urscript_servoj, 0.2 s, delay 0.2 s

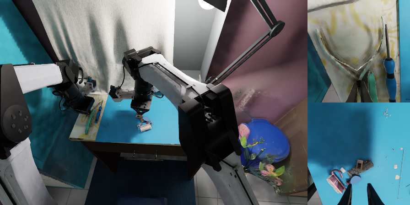R joints 35 145 134 -75 -7 -50, 403 81 60, -1 15 -99, 100 -8 -2, 26. L joints 13 123 86 -48 1 25, 408 317 14, 8 -1 -100, -22 -98 -1, 7. Camera 62 -7 570, 59 7 -80, 7 -100 -3
servoj([0.6158, 2.5277, 2.3453, -1.3047, -0.1197, -0.8711]) # right
rq_move(186) # right
servoj([0.2196, 2.1527, 1.5075, -0.8463, 0.0258, 0.4329]) # left
rq_move(235) # left

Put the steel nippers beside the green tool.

servoj([0.6298, 2.5514, 2.3180, -1.2405, -0.1003, -0.8409]) # right
servoj([0.2279, 2.1363, 1.5177, -0.8504, 0.0148, 0.4148]) # left
rq_move(255) # left
